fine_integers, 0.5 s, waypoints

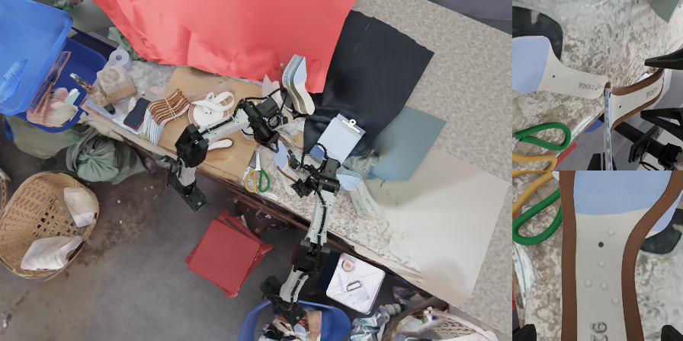R 374 4 114, -10 51 -85, 99 10 -6, 80. L 380 151 158, 5 -71 -70, 8 -70 71, 2. Camera 75 -70 1344, 15 17 -97, 74 -67 0
37424,366,11409,-18042,-19637,-4387,7962,38010,15121,15816,23438,1227,217,192

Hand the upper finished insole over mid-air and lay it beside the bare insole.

37472,1327,10673,-17876,-19487,-4496,7986,38008,15123,15838,23460,1229,238,0
